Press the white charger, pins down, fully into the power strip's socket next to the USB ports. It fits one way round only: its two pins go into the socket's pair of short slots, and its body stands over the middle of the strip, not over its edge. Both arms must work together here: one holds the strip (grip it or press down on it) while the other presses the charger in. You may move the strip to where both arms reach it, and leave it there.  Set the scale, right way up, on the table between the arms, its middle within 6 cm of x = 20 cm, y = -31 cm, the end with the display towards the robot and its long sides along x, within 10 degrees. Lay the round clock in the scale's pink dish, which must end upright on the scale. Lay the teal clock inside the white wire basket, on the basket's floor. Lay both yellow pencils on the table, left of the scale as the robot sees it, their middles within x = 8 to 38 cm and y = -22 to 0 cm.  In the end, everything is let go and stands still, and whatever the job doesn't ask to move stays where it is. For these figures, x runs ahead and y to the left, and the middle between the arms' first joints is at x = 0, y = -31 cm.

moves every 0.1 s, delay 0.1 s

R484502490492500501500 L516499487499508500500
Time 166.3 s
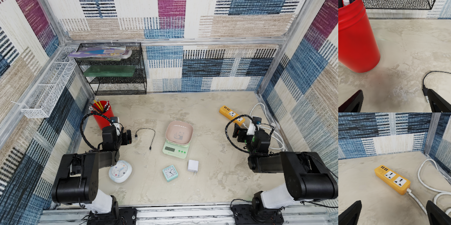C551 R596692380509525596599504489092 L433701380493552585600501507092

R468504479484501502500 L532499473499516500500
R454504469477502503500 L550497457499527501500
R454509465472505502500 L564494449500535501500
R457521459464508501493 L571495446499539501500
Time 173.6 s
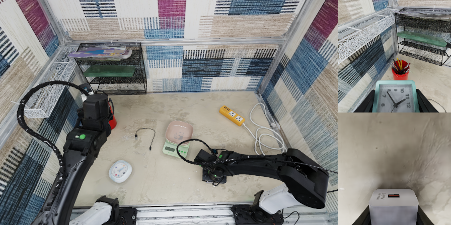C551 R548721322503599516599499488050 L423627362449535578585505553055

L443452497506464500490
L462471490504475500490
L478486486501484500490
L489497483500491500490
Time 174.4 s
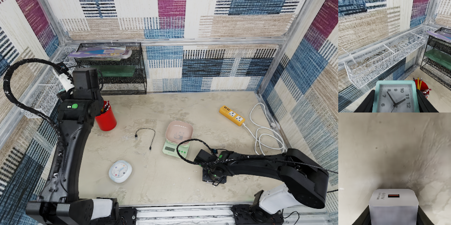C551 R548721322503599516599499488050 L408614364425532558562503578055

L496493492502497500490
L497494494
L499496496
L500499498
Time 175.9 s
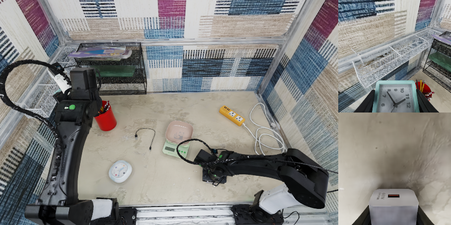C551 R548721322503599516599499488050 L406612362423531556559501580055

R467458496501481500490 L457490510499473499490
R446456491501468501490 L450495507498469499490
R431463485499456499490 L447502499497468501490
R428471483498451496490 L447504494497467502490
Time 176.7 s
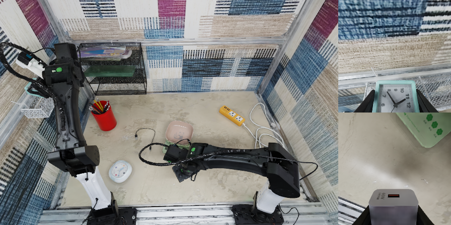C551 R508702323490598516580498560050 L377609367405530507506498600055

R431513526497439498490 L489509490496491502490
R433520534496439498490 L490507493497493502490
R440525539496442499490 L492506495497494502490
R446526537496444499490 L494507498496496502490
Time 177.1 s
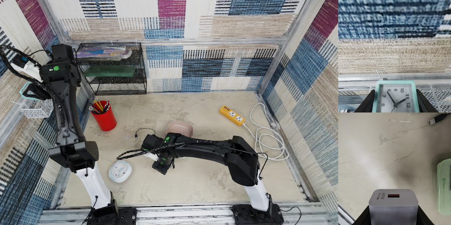C551 R488708334487599509542497591050 L374610365405530502501498600055

R465527519495457499490 L496514499496497499490
R481527504495468499490 L496521500496497495490
R496522492494481499490 L496523498498498493490
R498517491495488500490 L496527500498498491490
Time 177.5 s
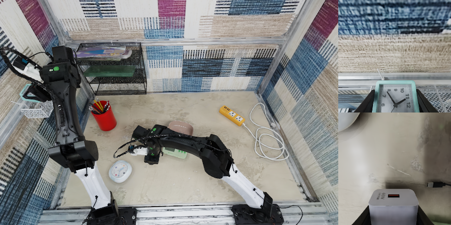C551 R477718345487599503503497600050 L373613364405532499499498600055

R496509492495494502490 L497529501497499492490
R496507493495496502490 L499526502497500494490
R496506493495497502490 L499521502496500496490
R495506493495498502490 L500509500
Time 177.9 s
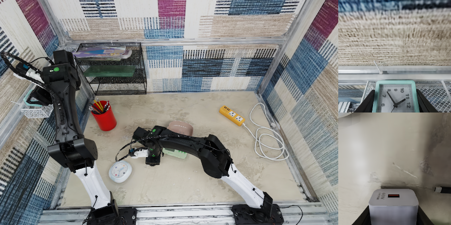C551 R477719345487599503499497600050 L373620365407537497498502600055

R495506493495498502490 L501501498
R496506493495499502490 L500501497
R496505495496499502490 L500501497
R497502497498499502490 L500501497
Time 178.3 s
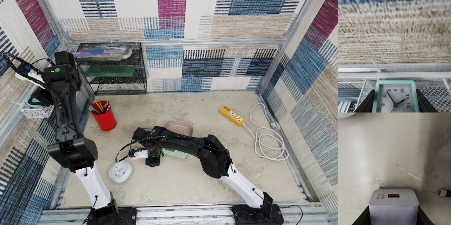C551 R477720343486599499498500600050 L373621365407538497498502600055

R498501498 L500501498
L500501498
L500501498
L500501498
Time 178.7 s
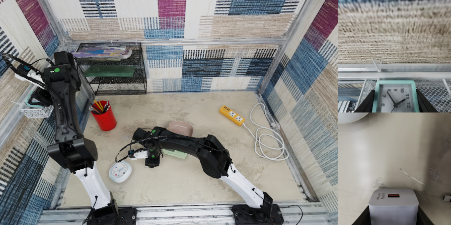C551 R476721343485599498497501600050 L373621365408538498498501600055

L500501498
L500501499
L500501499
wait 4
R500498500500500500514 L500501499499500500514
R500497500
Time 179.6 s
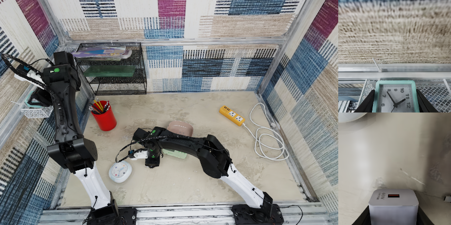C551 R476721343485599498497501600052 L373621365408538498498501600057

R500497500500500500514 L500501500500500500508
R500497500
R501497500500500500512
R500497500500500500510 L500500502
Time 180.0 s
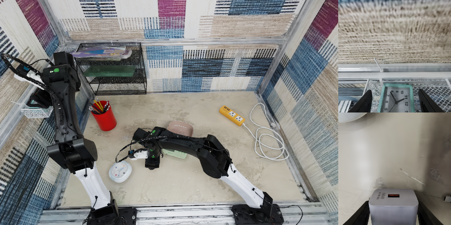C551 R476721343485599498497501600070 L373621364408539497498502600066

R500478500500500500505 L506493502500502505500
R500459500 L512485503500504510500
R505438500504502502495 L528483502501513510500
R514429498507504504495 L542480503502520509500
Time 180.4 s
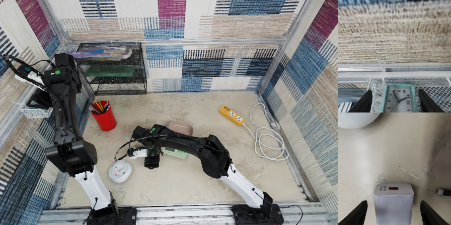C551 R475715343484599499497501600074 L374620363406535498500503600066

R536434493511507505488 L551484497504525505500
R547436491515509509491 L553488493506527500500
R552450504520512514484 L548507479508524492500
R544460522524514520488 L544524467509521485500
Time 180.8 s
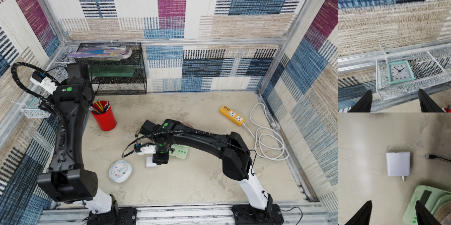C551 R489698339483598507501493600059 L390619357408533522524502597066

R538481549527516522481 L540544462510521476500
R534494570529518522487 L538556464512522470500
R519508570525514518491 L537566470512524465500
R504515558521509515500 L537569476513526462500
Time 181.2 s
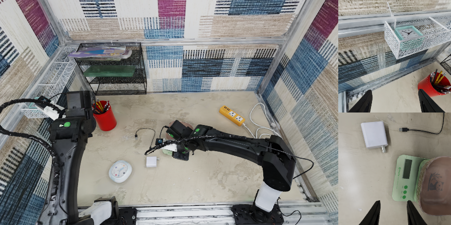C551 R510698349472591532521474594037 L402637338428553544543485589066

R489503539516504512500 L537564486514526462500
R484495523512501510500 L539556494515528464500
R485490516508500507500 L539547501515530468500
R490494512505501504500 L538543504515532471500
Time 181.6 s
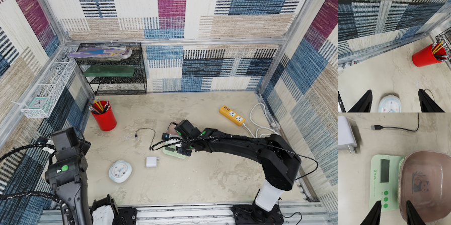C551 R510700356466585541525466591036 L407659327454569556542461582066

R494497508504501502500 L538540503517534472500
R494498507503501502500 L539538501519535473500
R495498507503501502500 L540534499519535476500
R497499505 L540530500520534478500
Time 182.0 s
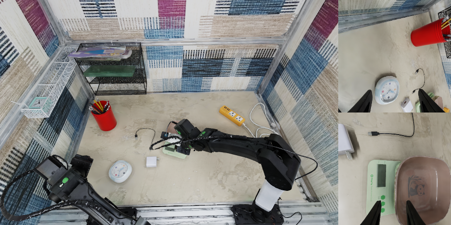C551 R508699358464583544526464589036 L414680320492573568535438571066

R499499503 L536528498520532480500
L532528494520529482500
L530532491520527482500
L528537488521526483500
